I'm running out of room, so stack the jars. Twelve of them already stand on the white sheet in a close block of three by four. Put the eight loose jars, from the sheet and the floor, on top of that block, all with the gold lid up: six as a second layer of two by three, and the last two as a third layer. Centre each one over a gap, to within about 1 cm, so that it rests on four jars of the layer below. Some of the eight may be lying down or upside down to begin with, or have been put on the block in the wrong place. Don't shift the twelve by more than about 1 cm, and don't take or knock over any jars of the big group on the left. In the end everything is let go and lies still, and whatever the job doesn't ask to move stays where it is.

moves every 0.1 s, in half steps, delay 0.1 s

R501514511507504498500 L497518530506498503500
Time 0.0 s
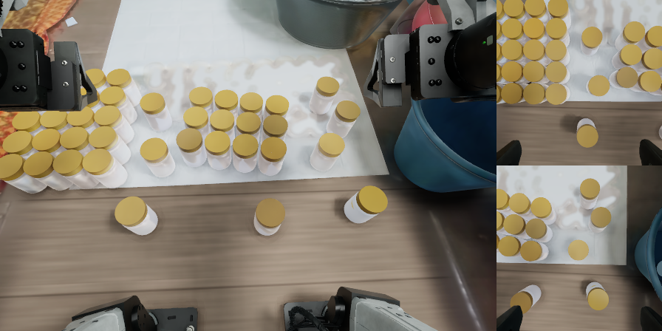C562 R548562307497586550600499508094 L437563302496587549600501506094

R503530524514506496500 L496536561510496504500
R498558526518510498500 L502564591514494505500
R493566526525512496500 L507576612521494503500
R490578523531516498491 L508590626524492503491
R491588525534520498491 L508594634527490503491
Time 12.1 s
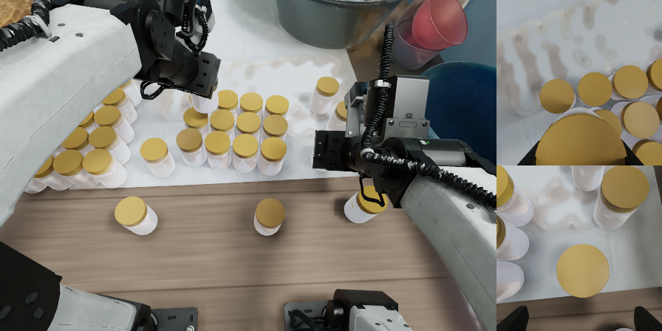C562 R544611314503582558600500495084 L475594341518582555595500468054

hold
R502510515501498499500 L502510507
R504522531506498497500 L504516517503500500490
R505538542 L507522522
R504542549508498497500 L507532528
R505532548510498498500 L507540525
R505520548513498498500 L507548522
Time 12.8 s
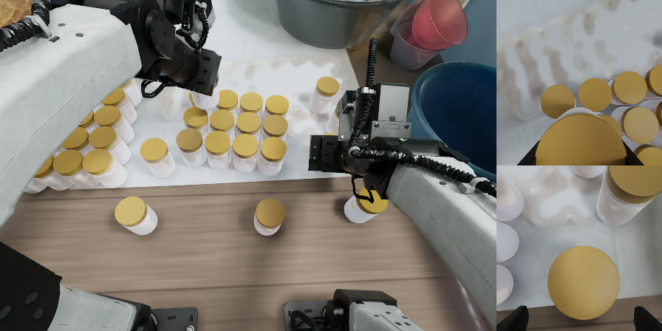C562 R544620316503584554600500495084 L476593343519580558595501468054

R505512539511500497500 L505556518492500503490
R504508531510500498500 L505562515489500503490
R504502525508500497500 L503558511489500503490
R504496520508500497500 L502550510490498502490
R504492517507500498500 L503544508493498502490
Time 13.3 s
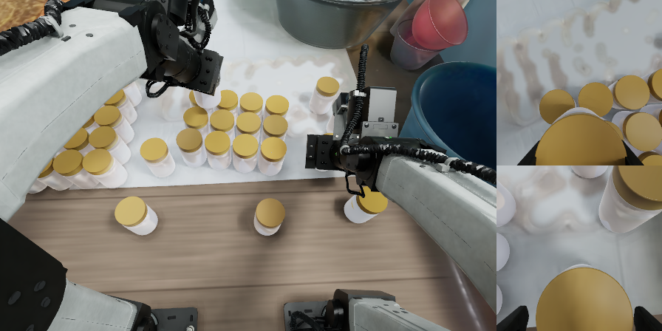C562 R545625320503584554600500495084 L476595345519580558595501468054

R504490514507500498500 L503544508493498502490
R504492514507500498500 L503544508493500502490
R504492514507500498500 L500544508493500502490
R505492512507500498500 L500542506493498502490
R503494508 L499532501493498502490
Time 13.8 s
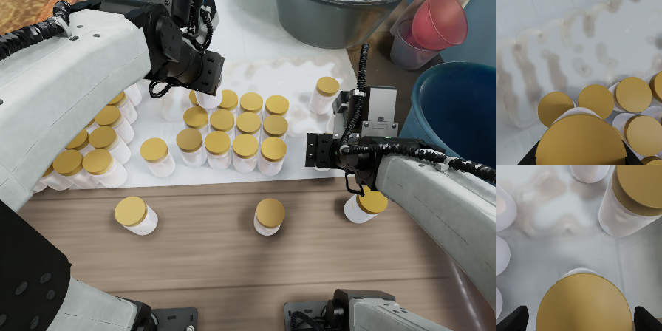C562 R545624321503583556600500495084 L477597346519580557595501468054

R503498506 L499518499
L500506497
hold
R503502497
R503502497
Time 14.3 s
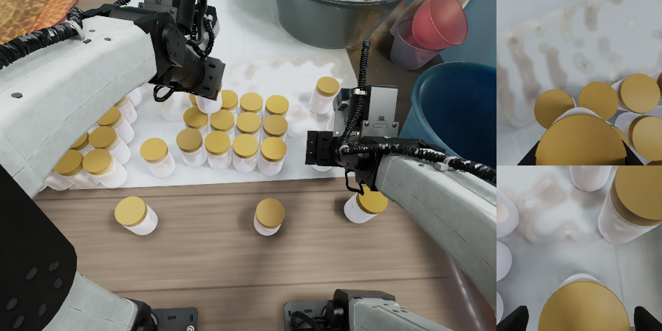C562 R545624322503582558600499496084 L477600346518581555595501469054

R503502497
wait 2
R501500499499500499460 L500498500500502500519
R501500499499500499460 L500498500500502500519
R501500499500500500478 L500498500500502500514
R501500499500500500489
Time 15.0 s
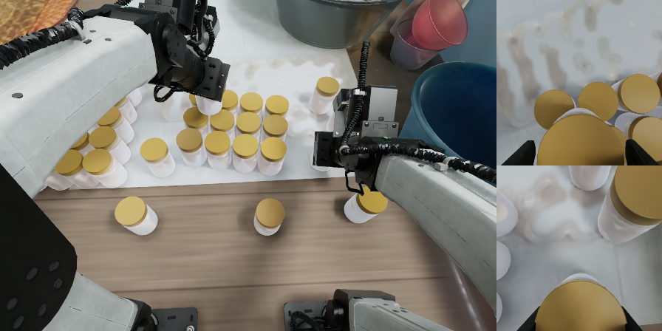C562 R545624322503582558600499496054 L477600346518581556595501469072

R500500497500500500489
R499500499500500500489
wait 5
L490472478496502499500
L481446456491504498500
R493464493497496503490 L499436426490512496500
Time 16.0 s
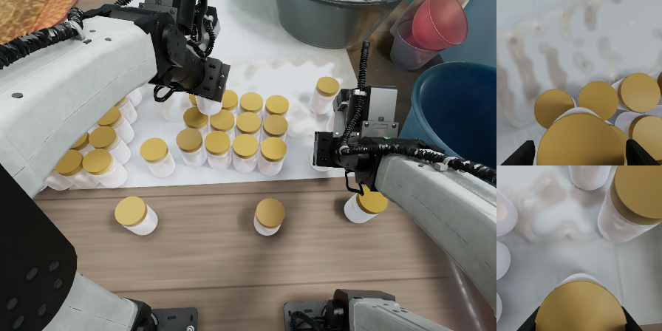C562 R545624322503582558600499496054 L477600345517582554595501468072

R484428488496492507490 L515430403491520495500
R467390489493474507490 L530448371494526495500
R449358500496456510490 L540474348496532496500
R417340517502436510490 L549510326491538498509
R395342518503424508490 L552526326490540499509
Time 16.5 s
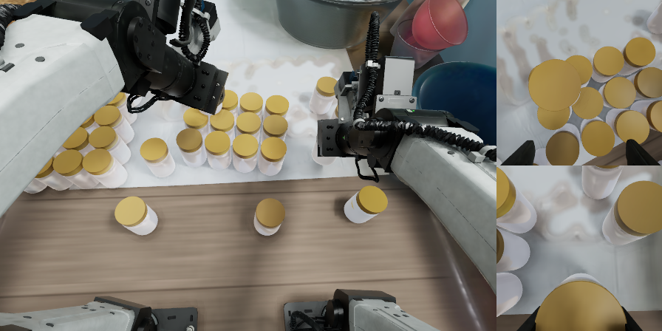C562 R542611322498584554600499506054 L479590327524582552590501457075

R367364522502414510490 L546536336492536500507
R348392525498410509490 L537542342492530500500
R334430531496410507490 L536544347493528502500
R329450534498412509490 L535546351493526502500
R338466545505426510490 L543544363499524499500
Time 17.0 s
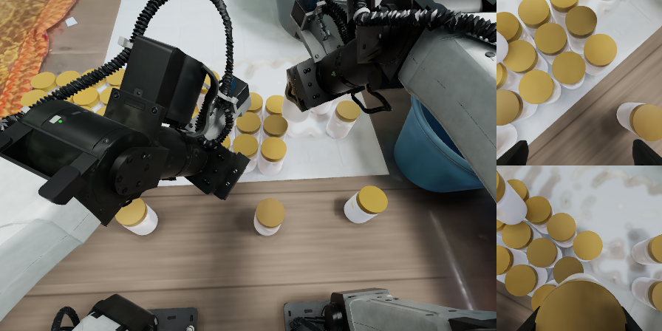C562 R519588332471582549585498552054 L489595296536582544577501436083

R353476553512438511490 L546542377501520496500
R396506543509462508490 L545550411500514497500
R431528535504480504490 L543556447499508499500
R456530525502490504490 L535556491
R467532519502494504490 L529552516501492499500
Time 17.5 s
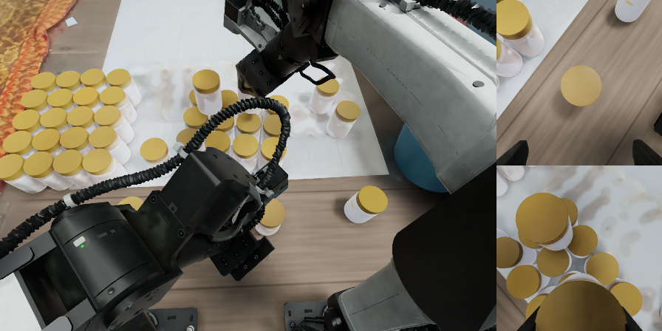C562 R499592340460583538568499574054 L499605274544583535561500421083

R474520514502494504490 L524538527504490496500
R479510511502496504490 L520528526505490494500
R479496514506496505490 L515512519505492494500
R481492512506496505490 L509506514504494496500
R479492511505496507490 L506506508503494497500
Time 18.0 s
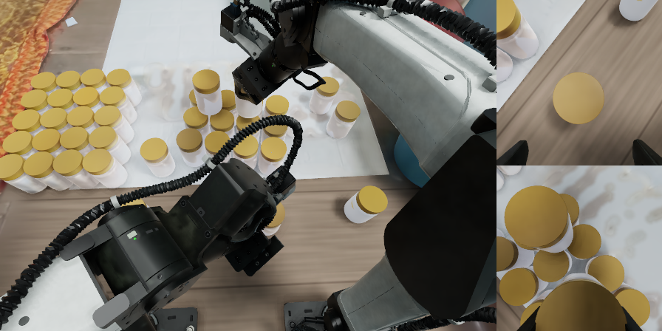C562 R498596340460584537567499574054 L503611276544583536563500422083

R479492508505496507490 L502506504
R482492508503496506490 L500508503
R485494505503496506490 L500508503
R489494503 L499508501
R492492503 L499506501
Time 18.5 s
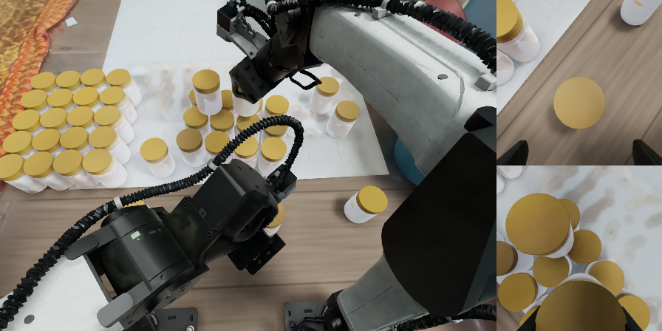C562 R496596341459583538566498575054 L503611277544582537564500423083

R494492500 L499504501
R497494500
R497494500
R499494501
R500496503
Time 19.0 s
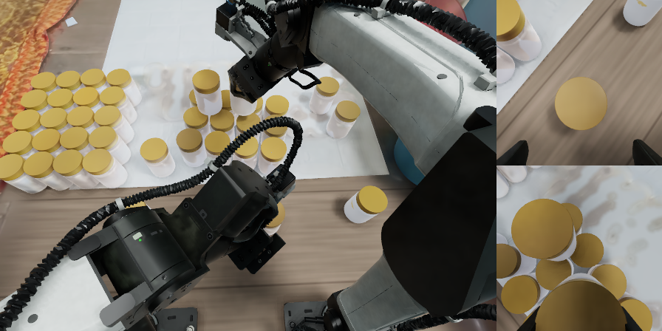C562 R495596341457582538566499575054 L503612277544582538565500424083

R500496503
R501496501
R500496503
R500496503
hold
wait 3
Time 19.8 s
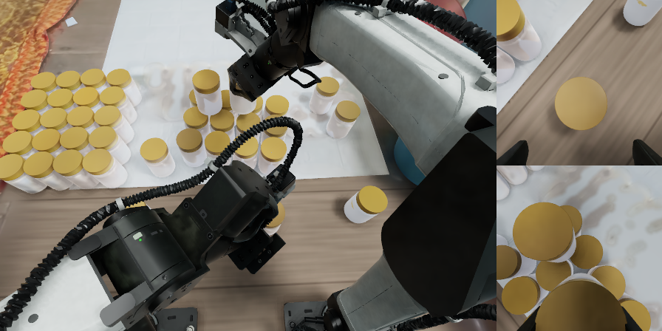C562 R495595342457582538566499575054 L503612277544582538565500424083

R496508504 L513510509501502499500
R489514512 L527520521504502496500
R485522513 L534536528504502496500
R482524516 L537542531504502496500
R485520511 L534536528505502494500
R489518509 L531528525505502494500
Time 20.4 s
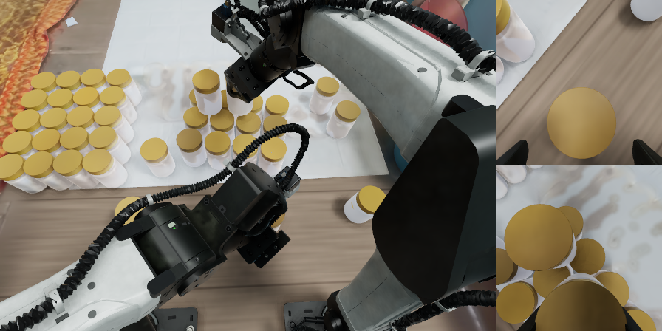C562 R493598343457582537565499576054 L506620280542583536565500424083

R495518506 L524518519504502496500
R497520503 L518514513
R500522500496504499490 L512506508
R501522496494504497490 L507502504
R503522494494504497490 L507496504
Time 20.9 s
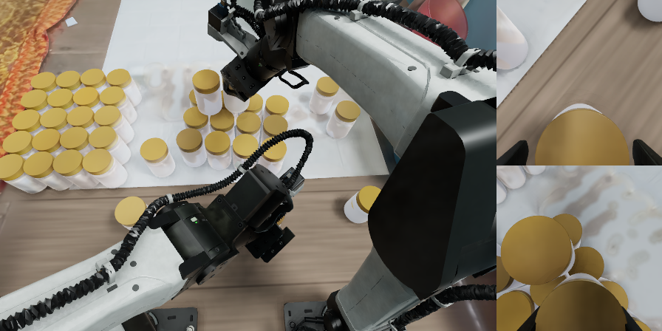C562 R492599345456581539564498577054 L509625282543582537565500424083

R503518494496504499490 L506498503
R503516494496504499490
R503516494496504499490
R503514494
R504510496
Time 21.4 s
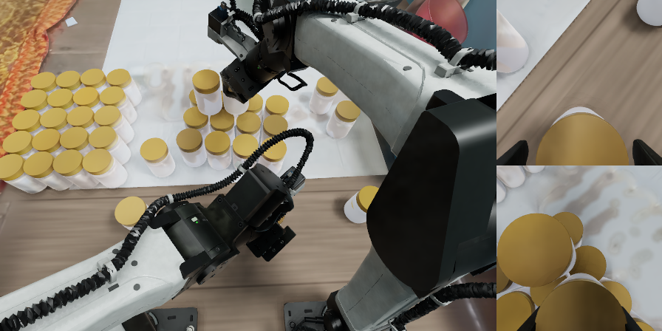C562 R491600345456581538565500576054 L510624283544582538565500424083

R504506498
R504502501
hold
hold
hold
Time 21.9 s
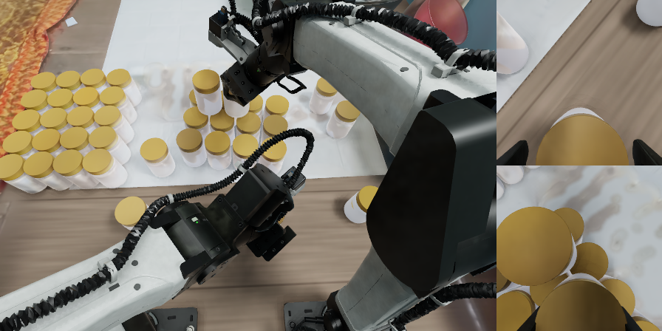C562 R492602344457582537565500576054 L510624283544582538565501424083

hold
R500498500500500500519 L500500500499500501460
R500498500500500500519 L500500500499500501460
R500498500500500500513 L500500500500500500479
L500498500500500500489
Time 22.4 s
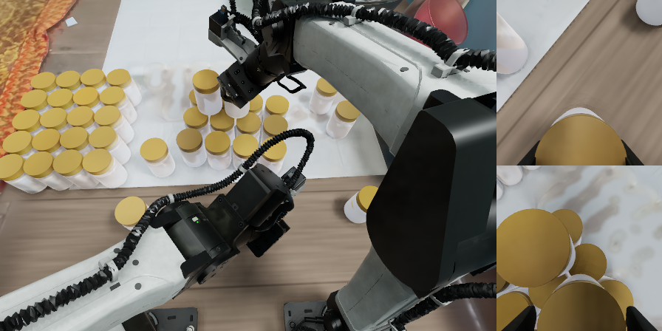C562 R492601345457582538566499576071 L510624283544582538564501423054

L500498500500500500489
L500498500500500500489
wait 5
R516470479494498500500
R529438462492496503500
R552428458492500503500 L496466499496500499490
R567424458494502503500 L490432499493500496490
R602436482504508504506 L473406521494486500490
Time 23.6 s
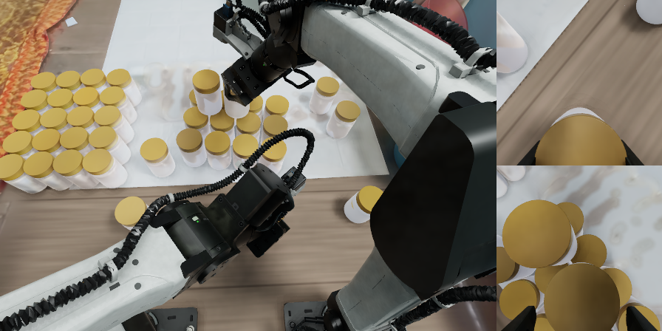C562 R496598342458584535567503574072 L510624282543583536564501423054

R625448505512514505506 L458386543497472500490
R644482520510518504509 L445380564499460501490
R648514521506520503506 L433382571499452501490
R641532517503520503500 L422390583499444501490
R637534521506520503500 L418400593499440501490
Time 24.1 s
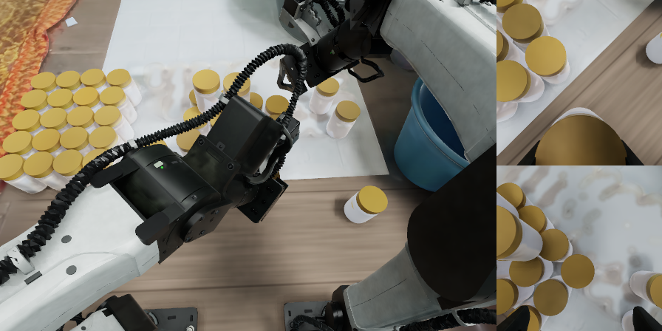C562 R525594346465583544580502560082 L504601294538581544576499435054

R634526537511518502500 L416422605497442503490
R636526550514516502500 L416434610499444501490
R610554548506516500500 L433452610504456498490
R584572544500514500500 L452464607510470495490
R531564544501504499500 L475500575508482497490
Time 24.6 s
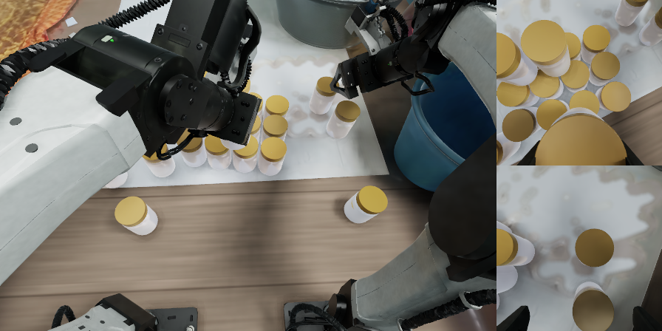C562 R554602351475583550590501543082 L491587316522581554593499462054

R489554544 L491526554506490500490
R481538539506496497500 L503532535504496498490
R479530535507496498500 L500538527500496500490
R493526523 L498526520
R502524513 L497510519
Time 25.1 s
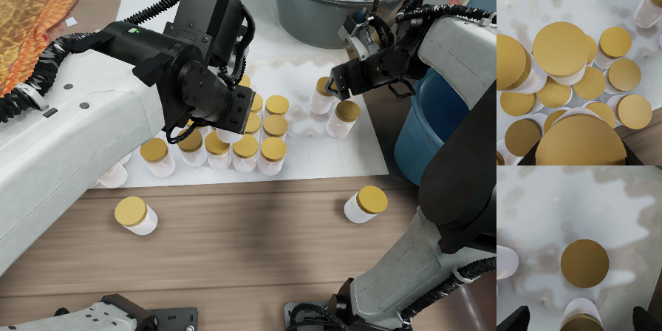C562 R553609357475582551590500544082 L490593322519583552594500466054

R503522506 L497498519507496498490
R503522503 L497496519508496497490
R501524501 L495496517507496498490
R501524501 L497498516507496498490
R503522500 L495498514507496498490
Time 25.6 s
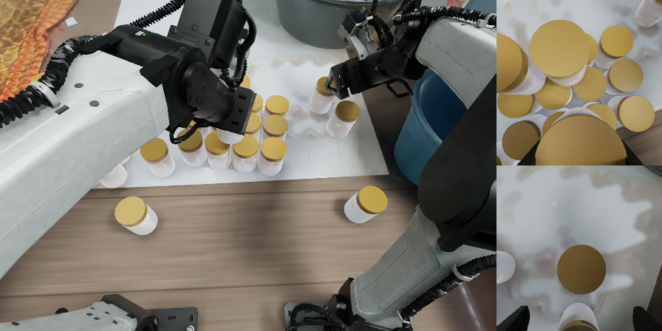C562 R553609358475581553590499544082 L490594322519583552594500466054

R503514500 L493500510
R501504501 L495498506
L496496504
L499496501
hold
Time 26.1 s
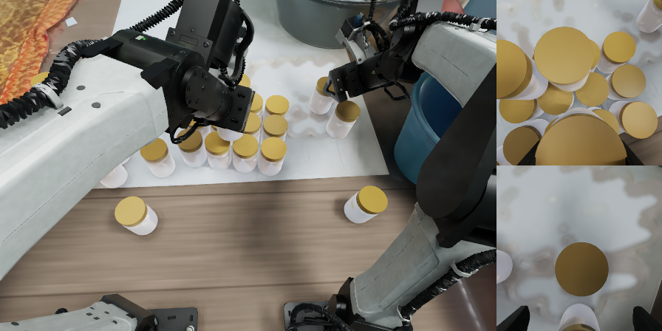C562 R553612358475582552590499544082 L490594324519582554595500467054

hold
hold
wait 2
R498512511 L502504507
R493524526504500498500 L504512517
R488540535 L505520521
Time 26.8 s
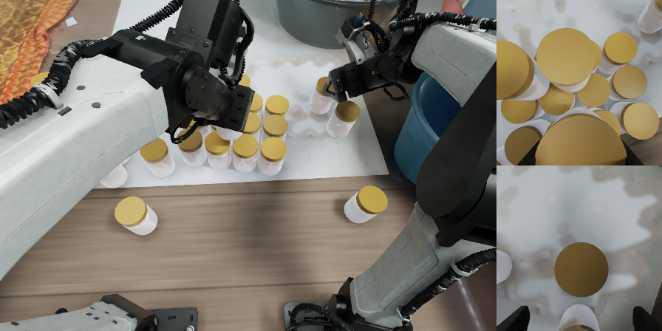C562 R553613359475582551590500544082 L490594324518581555595500468054

R481544539 L504530525
R479540535503498500500 L504532522
R480536528 L504530517
R487526520 L504524514
R488514519503500500500 L503520511
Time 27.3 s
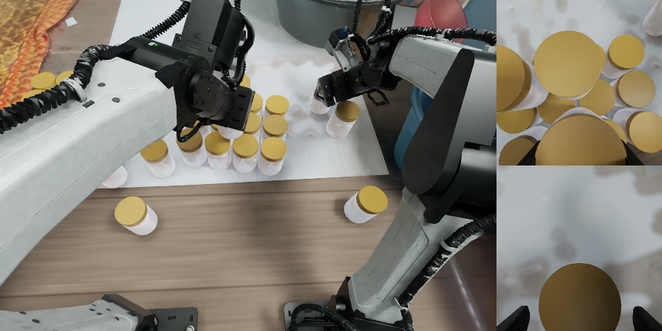C562 R550623364475583551590500544082 L490598327518581555595500469054

R491504513 L503516508
R491500510 L503514506
R493496507 L504512504
R493496507 L503512503
R495496506 L503512503
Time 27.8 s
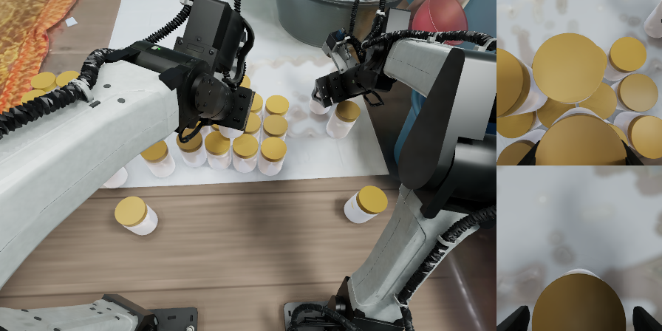C562 R550624365475582551590500543082 L490599328518581556595500469054

R495496506 L503508500
R495496506
R496496504
R499494504
R500494503
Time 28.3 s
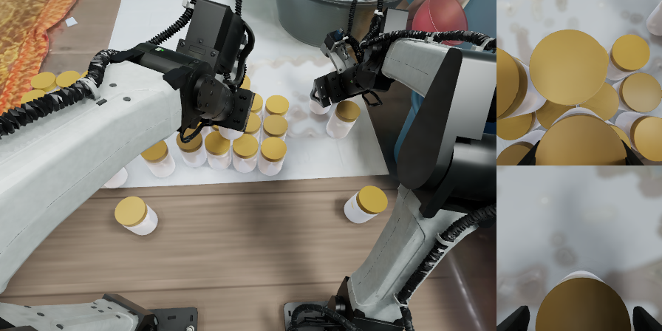C562 R549624365475582551590500544082 L490601329518581555595501469054

R502494504
R502494504
R502494504
hold
hold
hold
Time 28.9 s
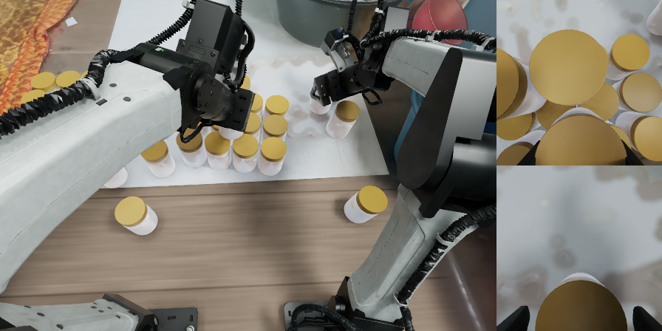C562 R549624366475582552590499544082 L490601329518581555595501469054

hold
R500500500499500499460 L500500500499502501519
R501500499499500499460 L500498500499502501519
R500502497499500499479 L500498500500500500514
R498502496499498501489
R498502496499498501489
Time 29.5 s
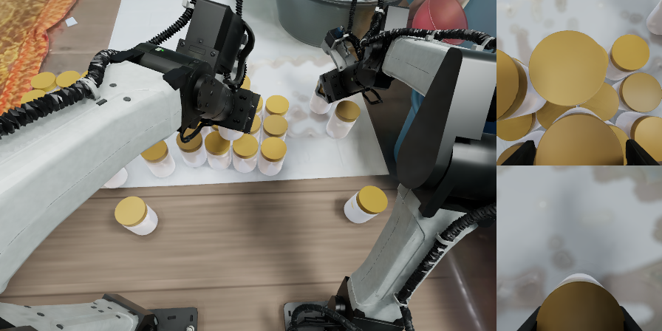C562 R549623367476582552590499544054 L490600329518581555595501468072

R498502496499498501489
R498502496
R498502496
R498502496
R498502496
R498502496
R486468482497494503490 L496476475493502502500
R474436472496490507490 L492450452489506503500
R457404453496482507490 L477428439490514502500
R442372442500476506490 L461414430493522502500
R423340430507468504490 L422434416494534500506
R408320425513462504490 L393458409493546502506
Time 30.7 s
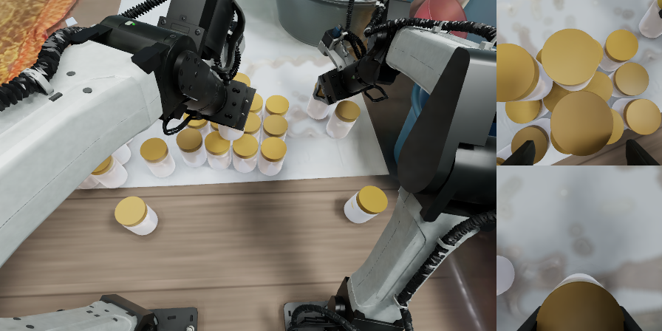C562 R545619360471585543587505549054 L486592324520583552593500464074

R399338412513458504490 L379492407493554502508
R394368396507458504490 L385520404493562502506
R398400392503462503490 L396550409490566499500
R401416395503468500490 L404564418491568495500
R410436418510476498490 L413574429495564493500
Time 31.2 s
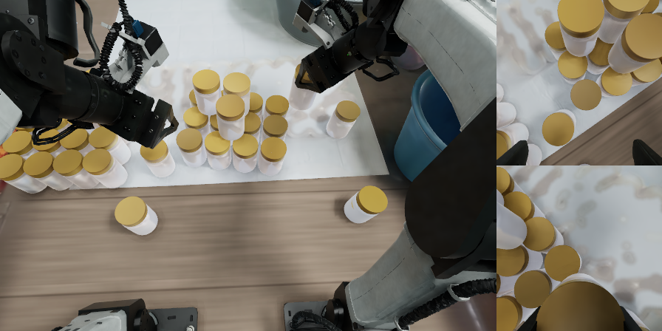C562 R527596346461584538574504568054 L455589314529583547584501446083

R418454439516480501490 L422584440497560492500
R440492470511490499490 L457586464498550493500
R462520498508498500490 L488576486504540496500
R480518517510502501490 L524562500503526494500
R488508522511504499490 L537554509501516493500
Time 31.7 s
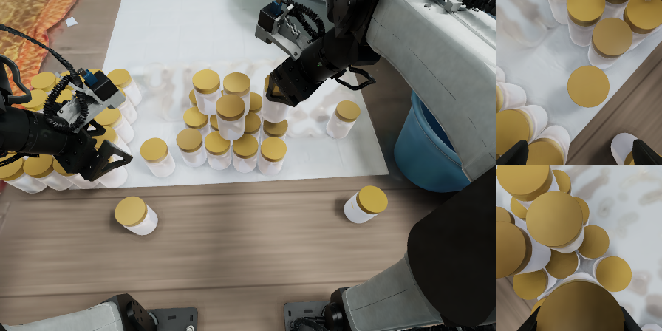C562 R512595337456584532564504577054 L437604309538584539571501429083

R494498522511504499490 L535540512503510494500
R495498517508504500490 L532532510503508494500
R496500513507504498490 L523520502501504493500
R499500513506504500490 L521514498500502492500
R498498511506504500490 L522512493497502492500
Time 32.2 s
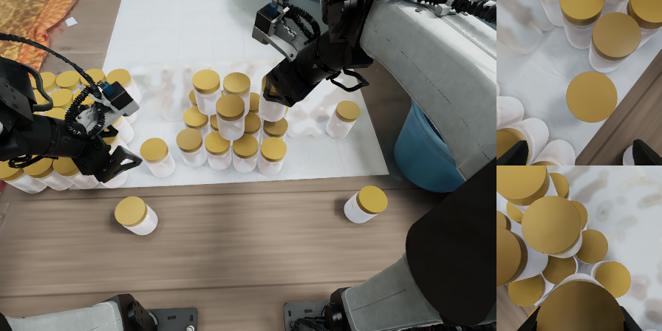C562 R511595338456583534564502577054 L439609312538583540567505426083

R498498511506504500490 L524512489495502490500
R499498510506504500490 L525512487494502489500
R499500504 L526512486492502490500
L522510488494502492500
L515504489495502493500
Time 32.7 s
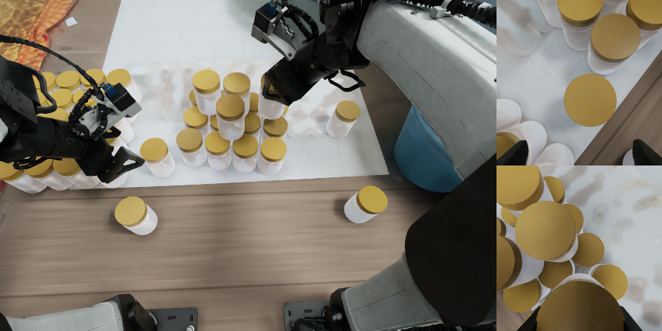C562 R511596340457583537565500576054 L440611312540583540567504426083

R501492499 L507502493
R501492499 L504500496
R500494497
R500494497
R501494499 L500502497
